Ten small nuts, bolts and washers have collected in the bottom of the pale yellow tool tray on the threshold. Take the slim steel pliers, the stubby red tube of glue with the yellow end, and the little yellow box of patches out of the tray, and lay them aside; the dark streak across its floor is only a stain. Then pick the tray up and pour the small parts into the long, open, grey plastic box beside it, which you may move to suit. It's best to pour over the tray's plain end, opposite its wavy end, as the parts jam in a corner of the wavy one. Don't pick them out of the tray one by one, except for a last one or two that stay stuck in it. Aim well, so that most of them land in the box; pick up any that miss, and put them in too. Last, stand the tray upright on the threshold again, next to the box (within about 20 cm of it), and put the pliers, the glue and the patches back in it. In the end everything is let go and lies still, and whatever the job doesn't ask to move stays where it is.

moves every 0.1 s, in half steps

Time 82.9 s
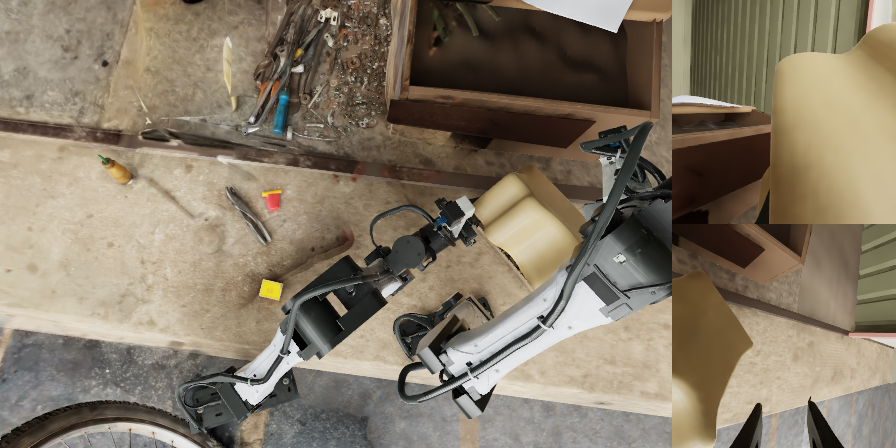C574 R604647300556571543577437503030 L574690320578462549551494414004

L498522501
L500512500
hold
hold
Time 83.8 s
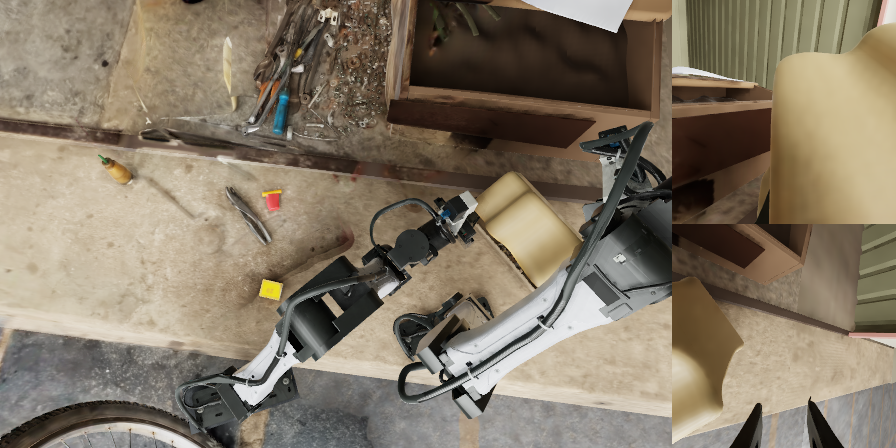C574 R604647300556571543577437503030 L575697322582475552552491415004

L459388519481480528497
L446388518484474525497
L432408517481470526497
L426426518479466530497
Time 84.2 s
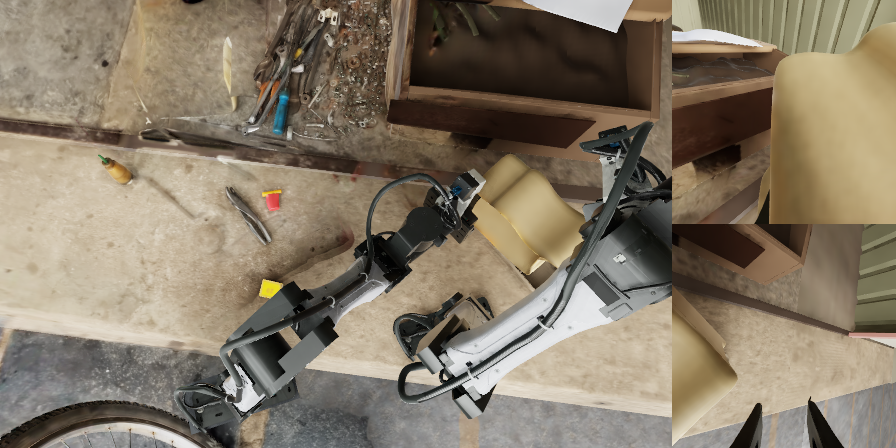C574 R604647300556571543577437503030 L568692324578513562563488423004

L414426517477464527497
L410412516478460522497
L396410515475454519497
L386422512473448518497
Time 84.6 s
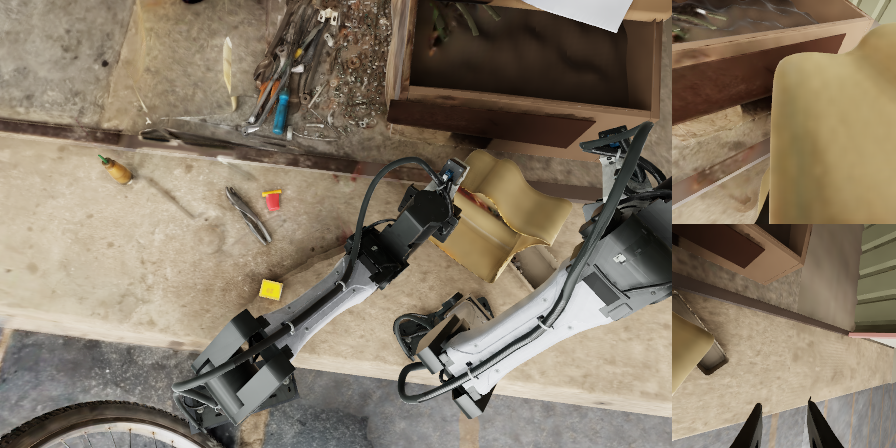C574 R604647300556571543577437503030 L553693324558547567579490439004

L371440509468438515497
L361450504466430513497
L358454493462422505497
L356456485461414501497
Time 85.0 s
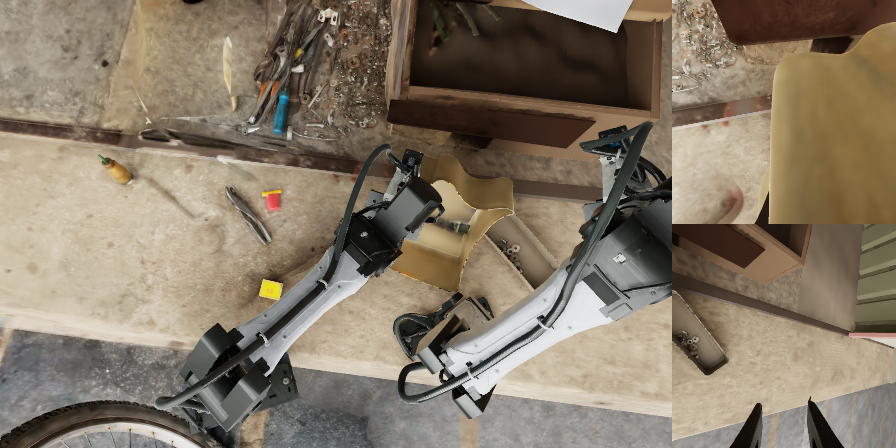C574 R604647300556571543577437503030 L529698321522577560596495471004

L367464471461408493497
L379478463460404488497
L402498454455404481497
L421514451452404476497
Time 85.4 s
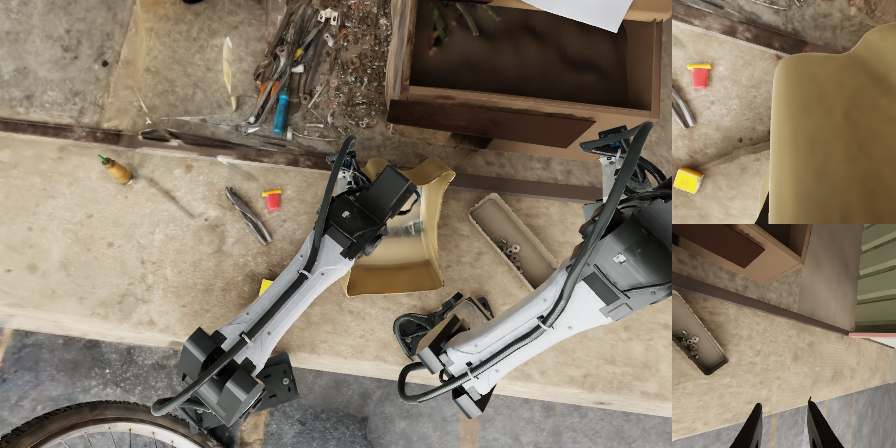C574 R604647300556571543577437503030 L507699313495592539598497520004

L451530445450404468497
L471536442449404463497
L493544443449406455497
L504558439448406451497
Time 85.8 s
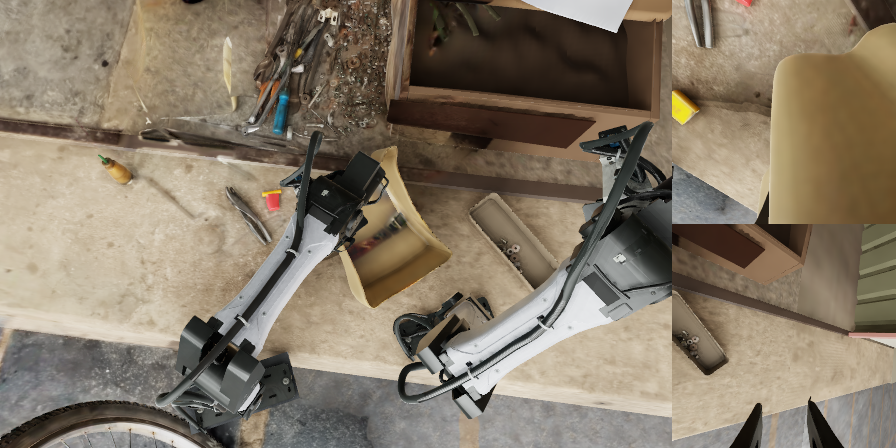C574 R604647300556571543577437503030 L500707306499599511575494566004

L514580440448416451497
L526586451457424449497
L528570459469446458497
L523552462475462467497
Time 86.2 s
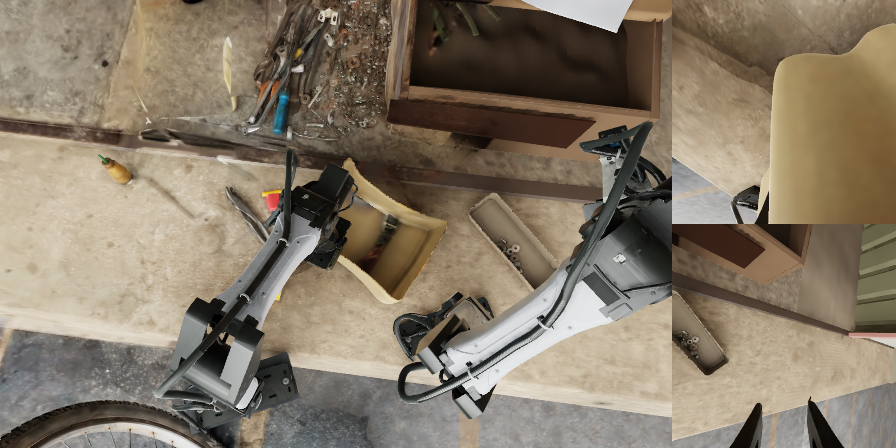C574 R604647300556571543577437503030 L501724301521598494544496590004

L517528471485478478497
L508520475491486488497
L500508482495492495497
L495500485
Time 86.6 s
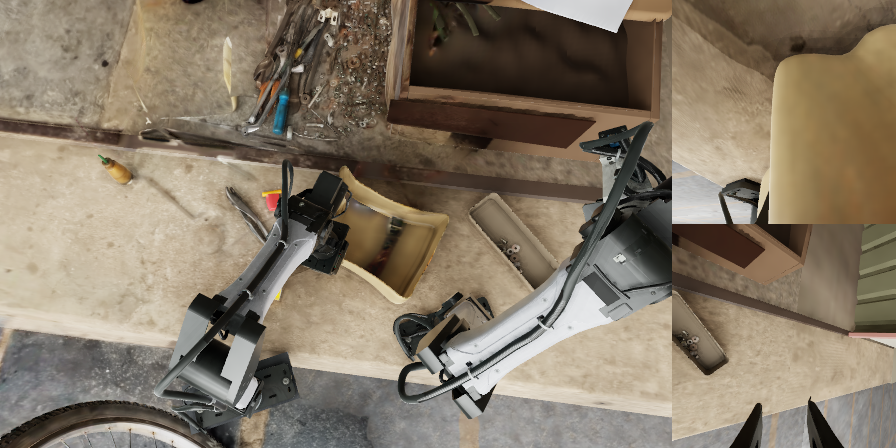C574 R604647300556571543577437503030 L504728299530595491537496593004

L493496486
L493496488
L491496488
L491496488
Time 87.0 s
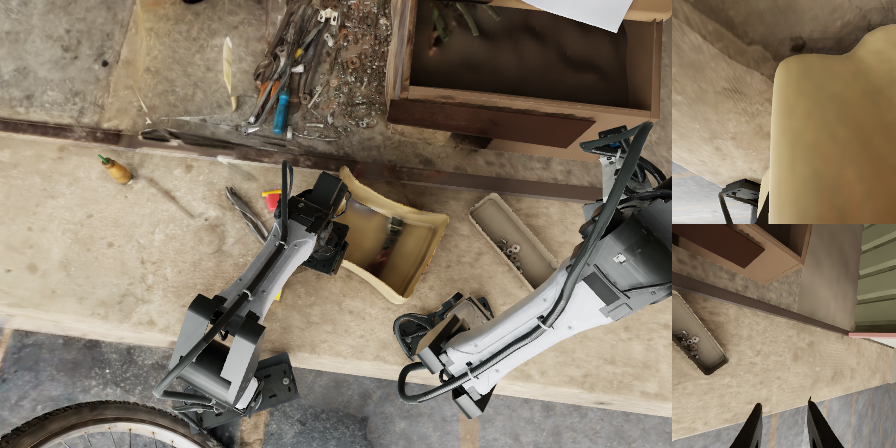C574 R604647300556571543577437503030 L504728299530595492537496593004

L492496490
L496496493
L497496495
L497496495
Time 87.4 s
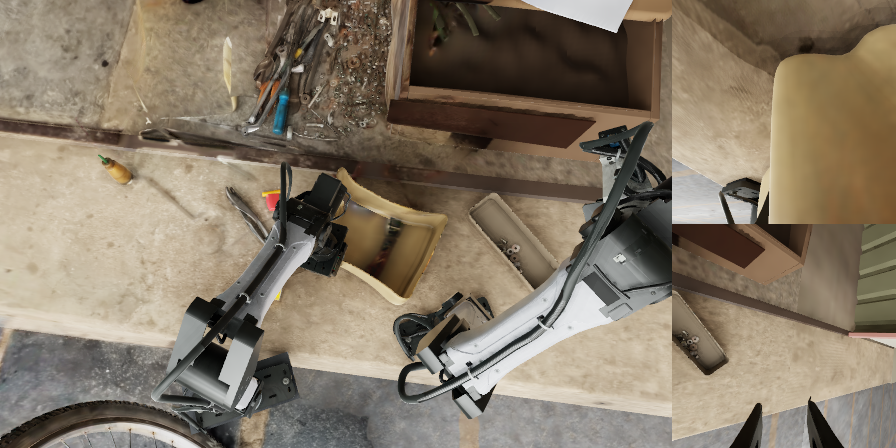C574 R604647300556571543577437503030 L503728298530595492536497593004

L499498498
hold
hold
hold
L504488509504502499531
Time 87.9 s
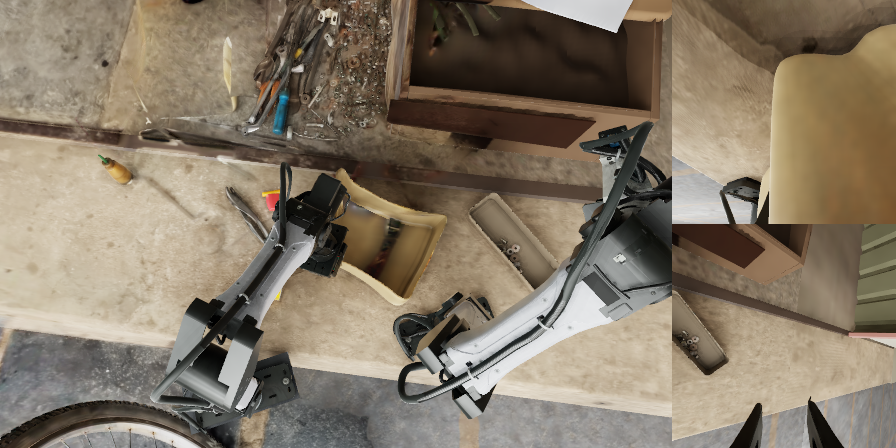C574 R604647300556571543577437503030 L503728298530595491535498593009

L508476518509502496531
L508456520515504499519
L505436524518504502500
L476408513524502512500
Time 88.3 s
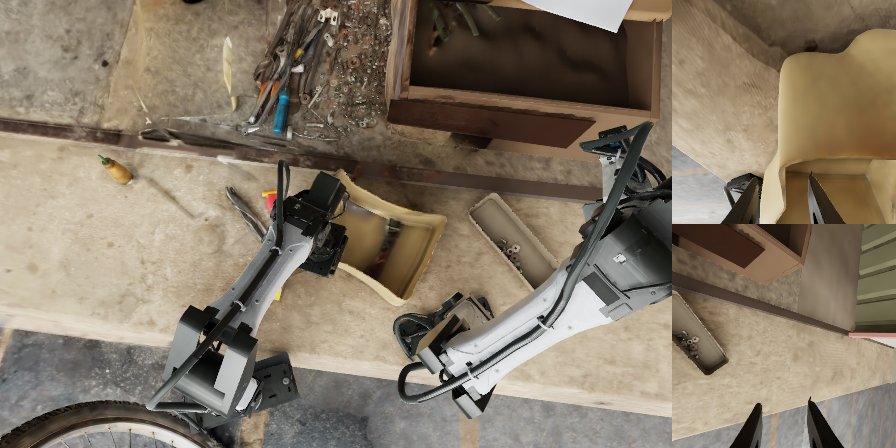C574 R604647300556571543577437503030 L501722297527596492535498594033

L448392502528498521500
L411438483524492530511
L384490477516484537511
L363554464502478544517
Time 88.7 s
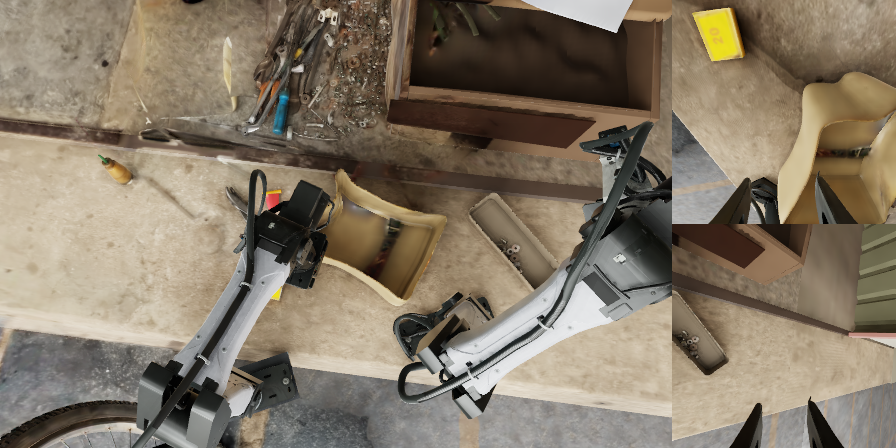C574 R604647300556571543577437503030 L487714291512599502531494595047

L355588462493474546512
L382592476497480538506
L412586492503486530500
L451566501504494517500
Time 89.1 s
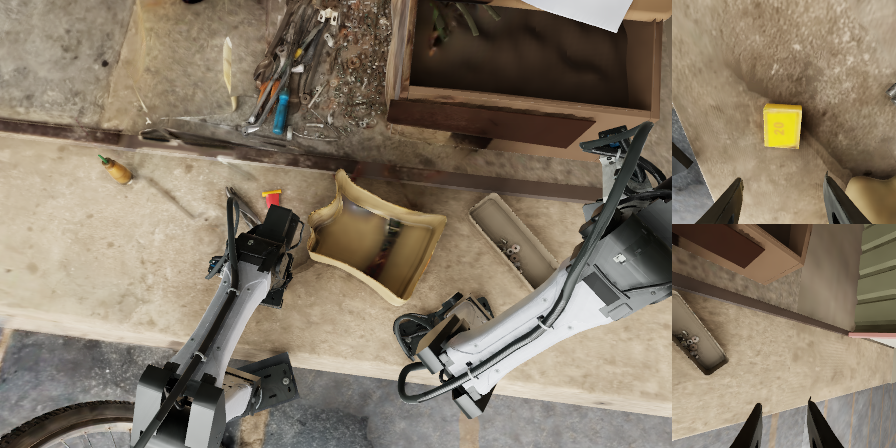C574 R604647300556571543577437503030 L470728285495600498520503598055

L472550504504498511500
L489528510503502505500
L494516509
L496510509
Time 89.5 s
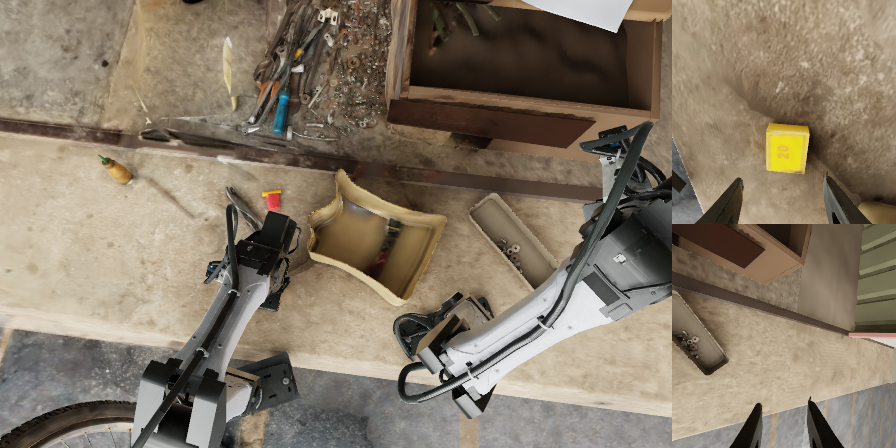C574 R604647300556571543577437503030 L467733285491600499518502598055

L496510509
L498510510
L498510510
L497508505
L497504503
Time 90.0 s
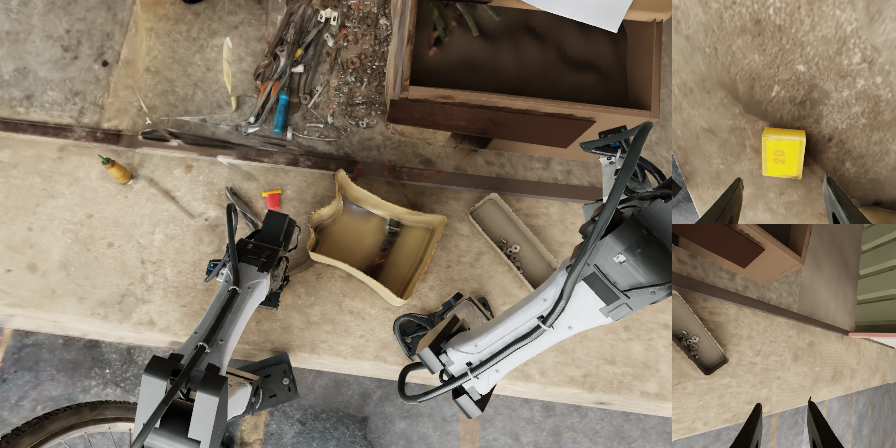C574 R604647300556571543577437503030 L467734286491600499519502598055

hold
hold
hold
hold
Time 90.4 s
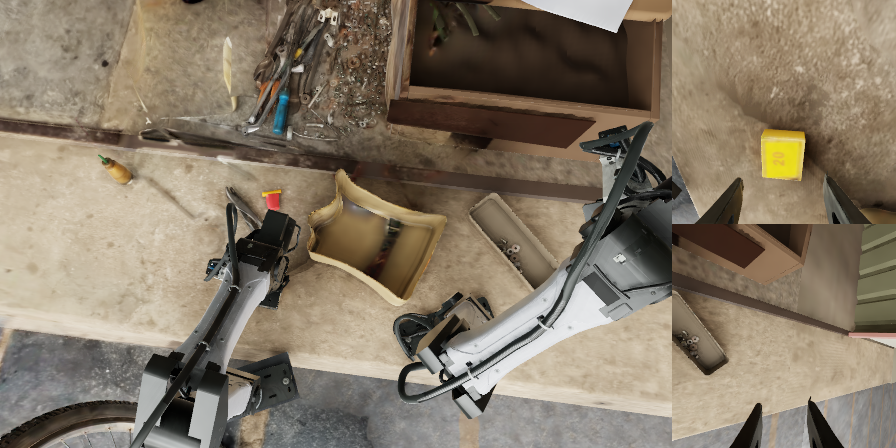C574 R604647300556571543577437503030 L467734286490600499519502598055

L500516500
L500530498500504500500
L498542491
L498542489498506501500
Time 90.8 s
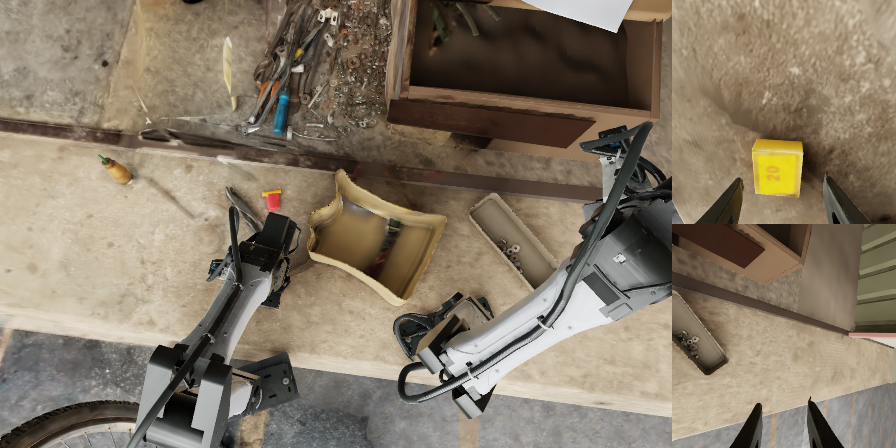C574 R604647300556571543577437503030 L467739286491600501521501598055

L498538491
L498534491
L500526492
L500522492
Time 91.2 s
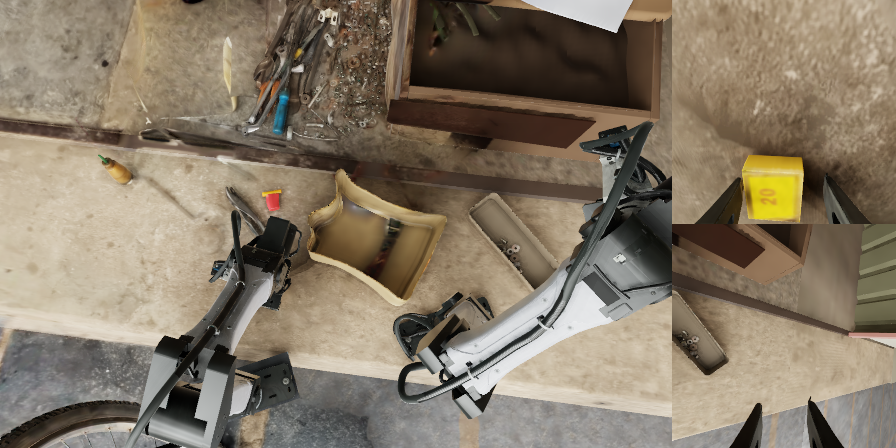C574 R604647300556571543577437503030 L467742287491600502522500598055

L499522487494500501469
L500522484492500500469
L498520473487500501486
L497520470487500503490
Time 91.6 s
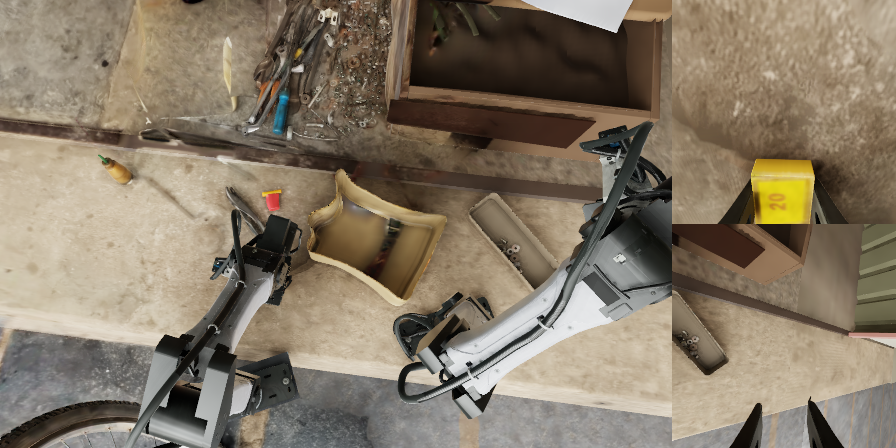C574 R604647300556571543577437503030 L467742290491599507522495597036

L497520470487500503490
L497520469485500503490
L497518470487500501490
L497516470487500501490
L505484479489500502490
L513450489494500501490
L542404506502512500490
L573362538519524496490
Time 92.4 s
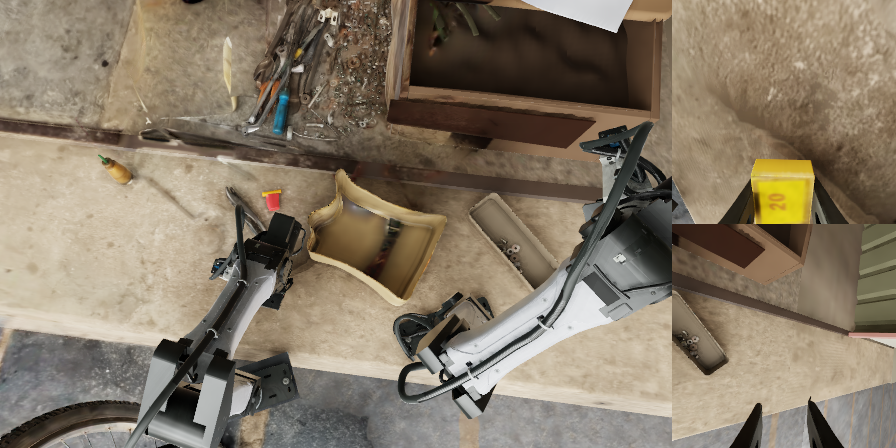C574 R604647300556571543577437503030 L469735286489599499527504596036

L600354548525540498490
L608368546524548502490
L620402557521558507490
L625432570516562512490
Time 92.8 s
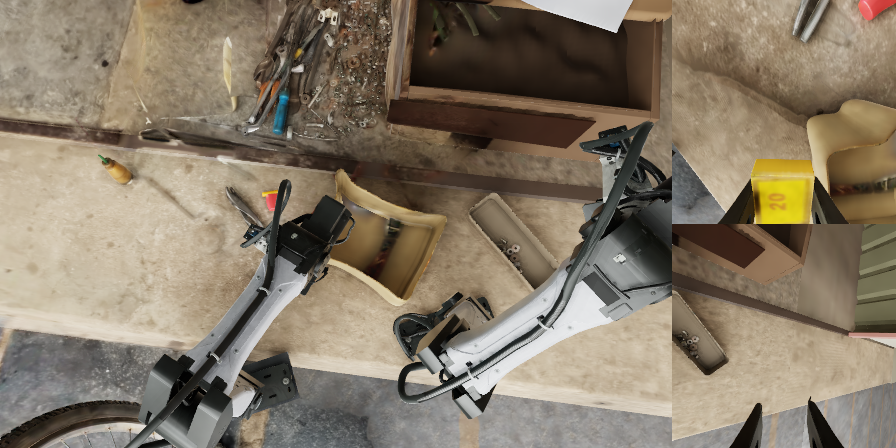C574 R604647300556571543577437503030 L488716295490599514552493585036

L629472582512566517490
L630494586512570519490
L627530579513572522490
L627556571515574522490
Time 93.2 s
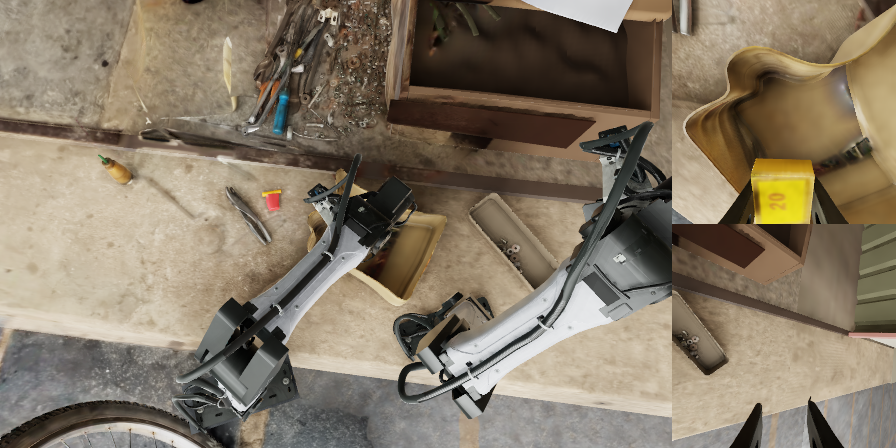C574 R604647300556571543577437503030 L507717307487597521576495565036

L612578555513568522490
L600588546513562522490
L572576533512544517490
L552562523509530512490
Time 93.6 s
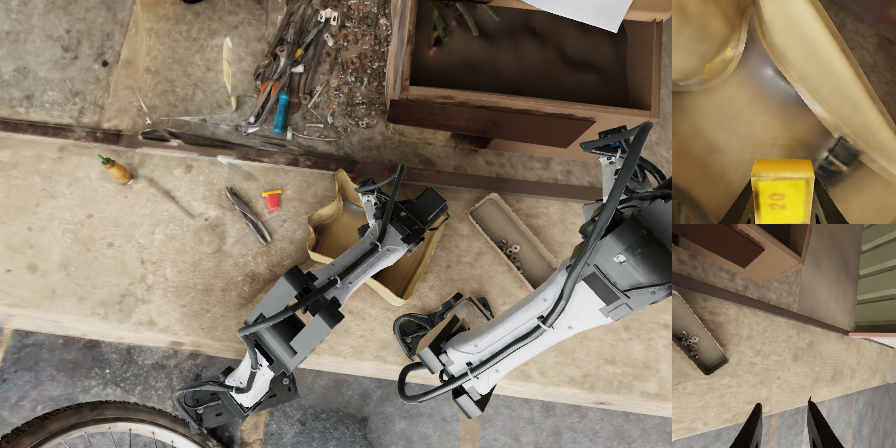C574 R604647300556571543577437503030 L524736316486594532593501537036

L534538514507518506490
L527526508505512503490
L520510503504508501490
L515504497503506503490
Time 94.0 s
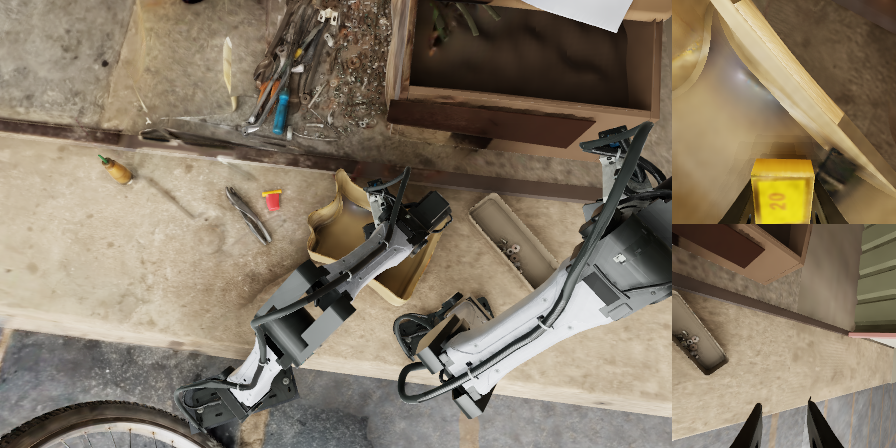C574 R604647300556571543577437503030 L526740318486593534595502532036

L515504495
L514504495
L514504495
L514504495
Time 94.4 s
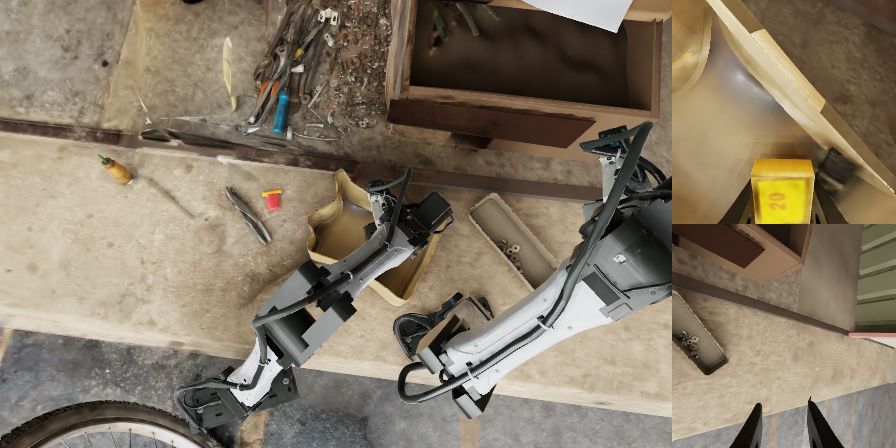C574 R604647300556571543577437503030 L526740318485592535595503532036

L514504495
L514504495
L514504495
L512504494
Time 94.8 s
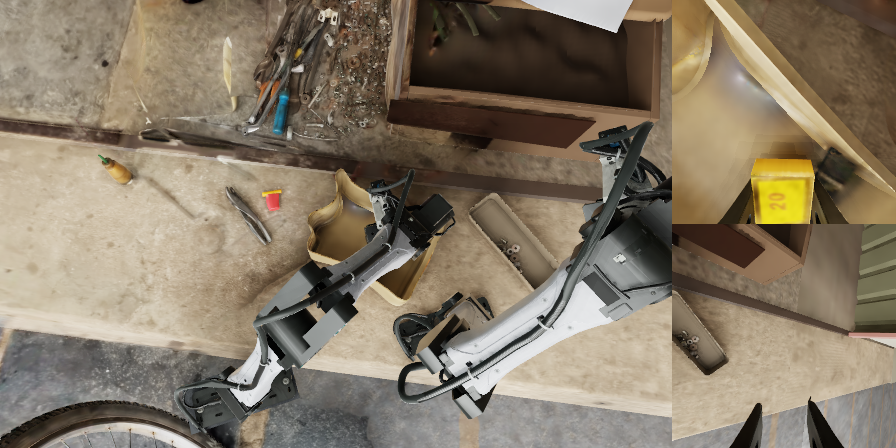C574 R604647300556571543577437503030 L527740318484592537595504531036

L512504494497500495490
L512504494495500495490
L512492503498500491514
L510478511502500490514
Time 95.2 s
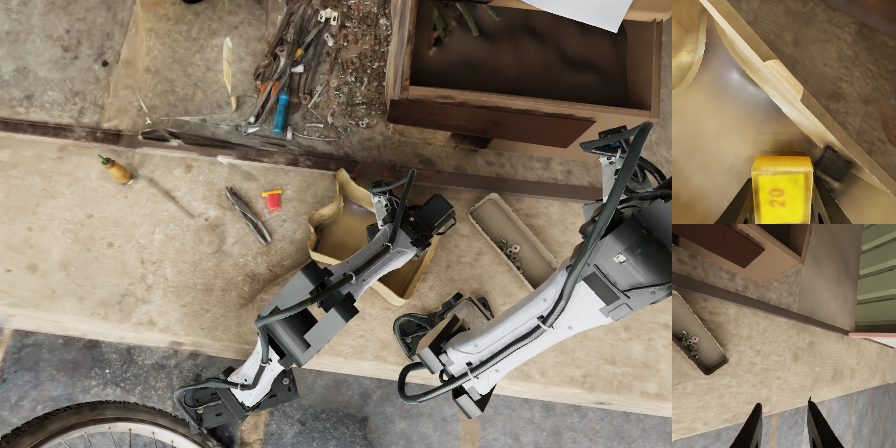C574 R604647300556571543577437503030 L528740318486592536595502530043

L497456512502500492510
L482432514503500495500
L452388522501500494500
L424348525500498492500
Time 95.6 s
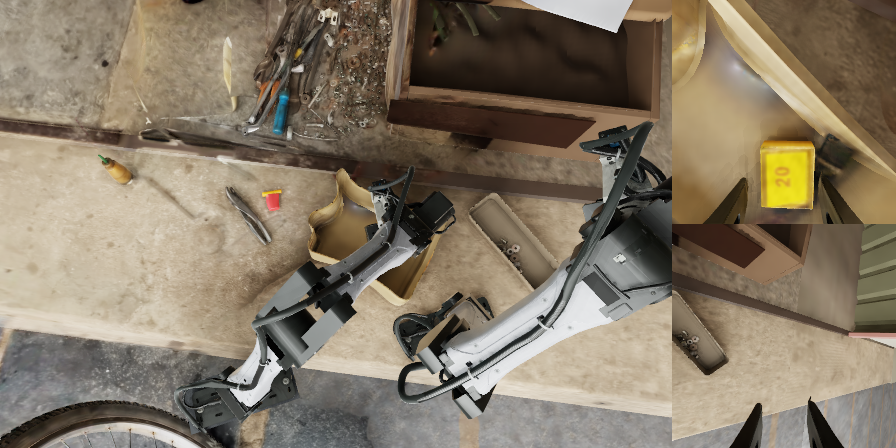C574 R604647300556571543577437503030 L528739316487594532596504528048

L393328543498496489500
L376336547497498487500
L356382544490502489500
L342418541486506491500
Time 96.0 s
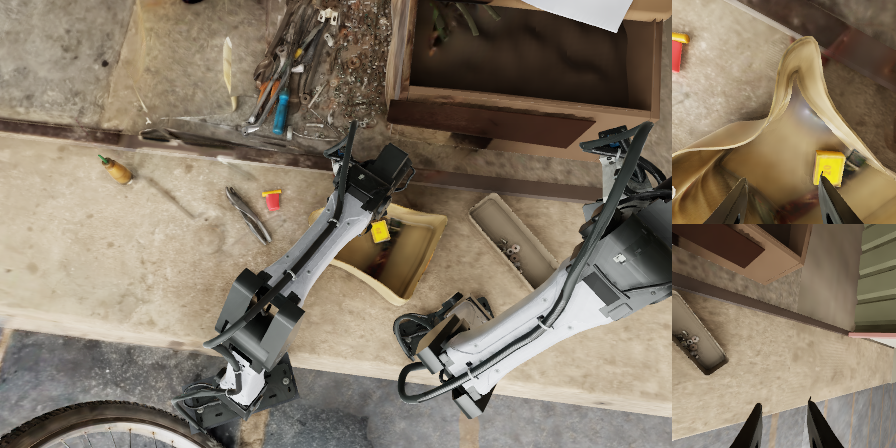C574 R604647300556571543577437503030 L506718324489597523595503533048

L342458545484510490500
L345478548486514489500
L356508544488516491500
L363536542485516494500
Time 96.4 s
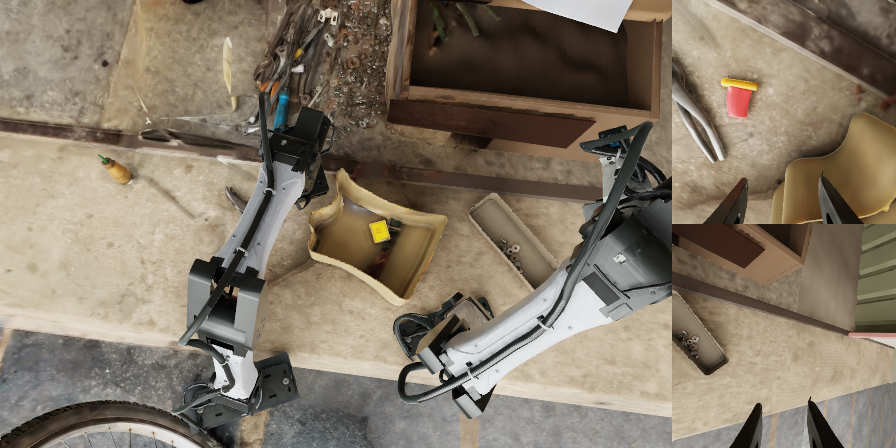C574 R604647300556571543577437503030 L483718332494599515595501532048

L390568530484516496500
L414582525488514497500
L449564507494510499500
L470554489494508501500
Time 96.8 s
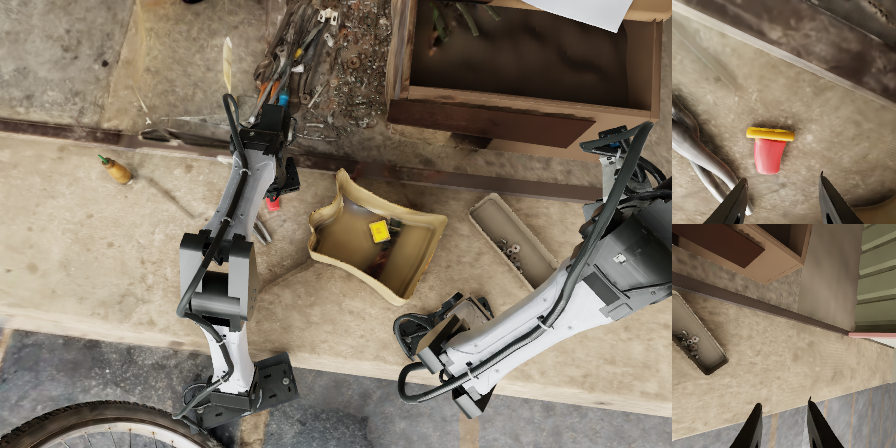C574 R604647300556571543577437503030 L469732338496600509597501526048

L481528483
L481510485
L480500487
L480498489
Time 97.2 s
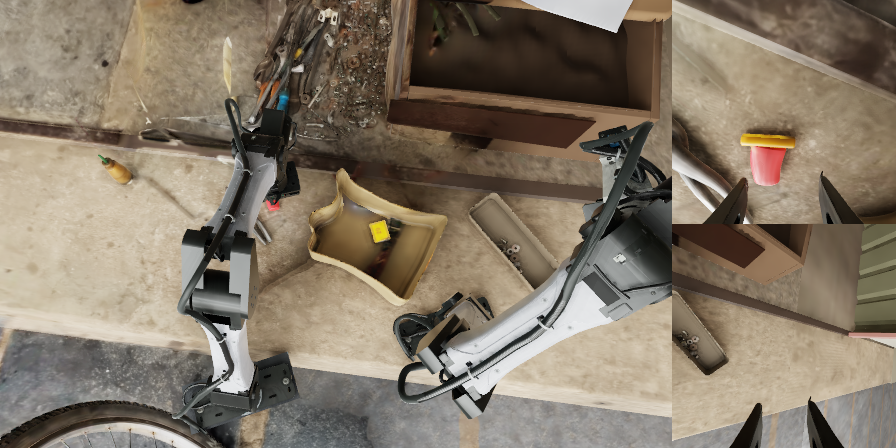C574 R604647300556571543577437503030 L469735338497600508597501524048

L480498489
L480498489
L482496490
L487492495
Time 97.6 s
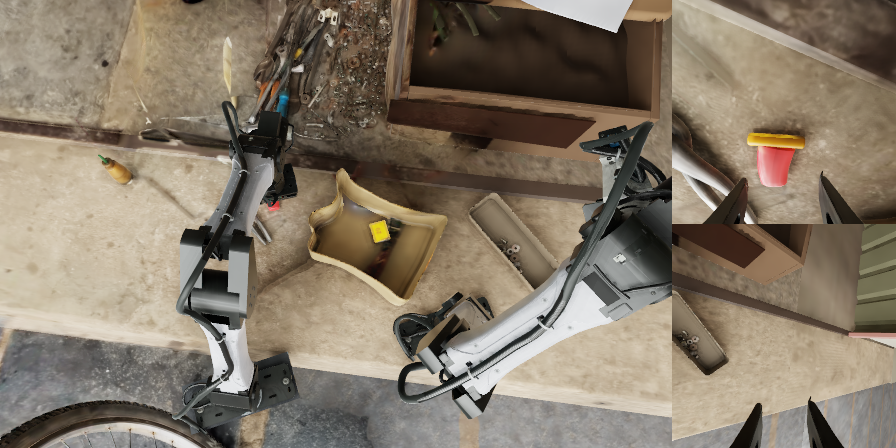C574 R604647300556571543577437503030 L468736337496600506597502525048

L492488498
L498486500
L498488500
L498488500
L500488500
L500488502
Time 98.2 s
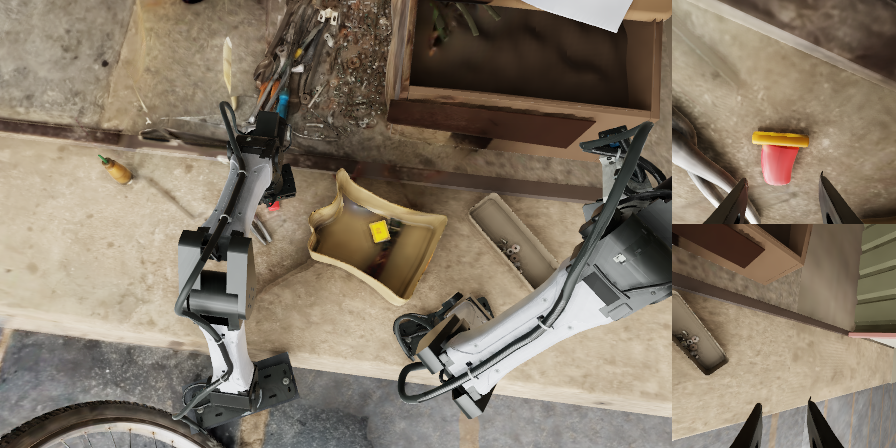C574 R604647300556571543577437503030 L467736336496600507597502525048

L500492500
hold
hold
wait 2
L497512495500508500500
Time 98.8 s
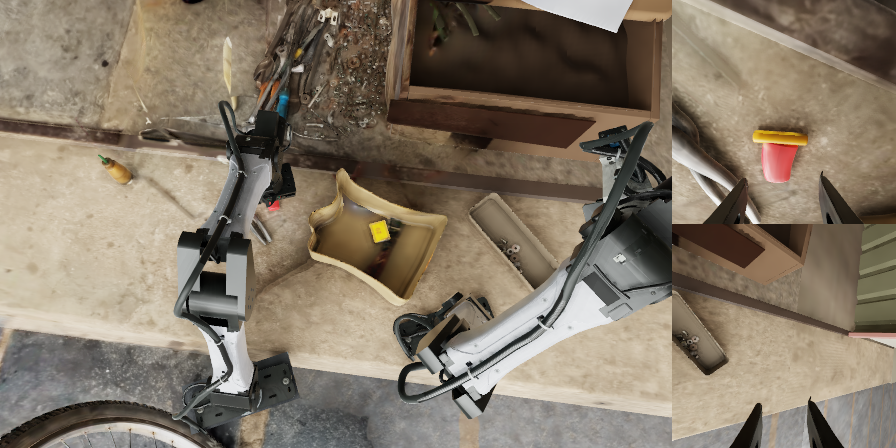C574 R604647300556571543577437503030 L467735337497600508597501525048

L494524488500518500500
L493536488500520500500
L494540490500518500500
L497538495500512498500
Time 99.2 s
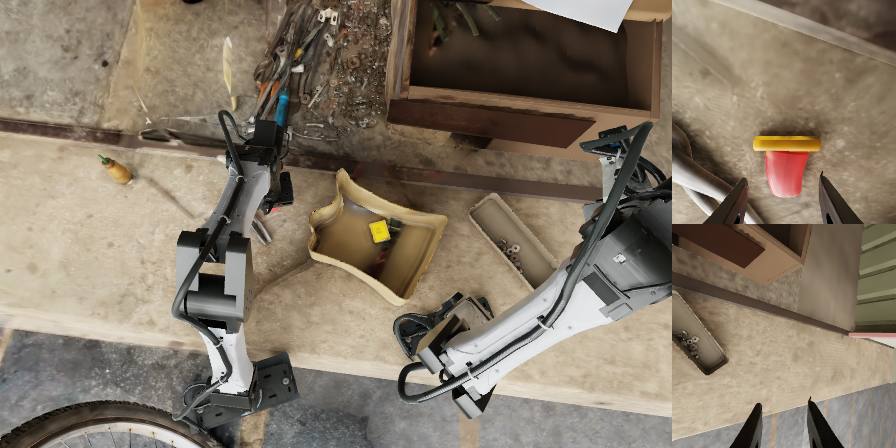C574 R604647300556571543577437503030 L466739334496600507598502518048

L500536498500508498500
L502528500
L502526499
L502522499496502499472
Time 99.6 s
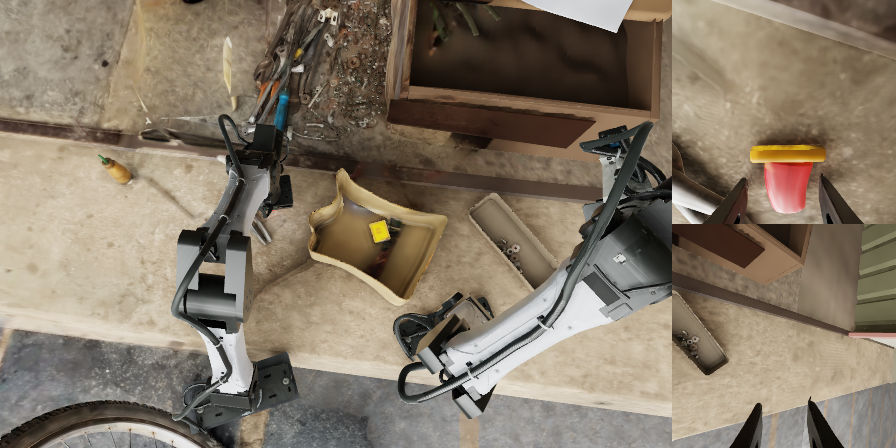C574 R604647300556571543577437503030 L466742334497600509599502515041

L503522497496502499472
L501522496496502499487
L501520496496502499492
L501520496496500499492
